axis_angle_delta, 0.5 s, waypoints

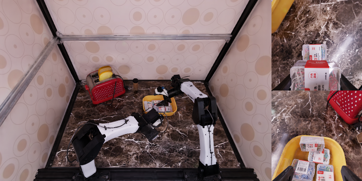R 456 -92 114, -4 82 -58, 99 11 9, 81. L 227 -31 96, 21 -32 -92, -82 -57 1, 68. Camera -123 64 895, 65 -1 -76, 0 -100 0

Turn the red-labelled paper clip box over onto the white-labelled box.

right position: -1.1 -0.2 -1.3; rotation: -0.08 0.98 -0.16 6.0; gripper: 8.2
left position: -0.2 0.4 -0.6; rotation: 0.95 0.29 0.09 1.6; gripper: 5.7
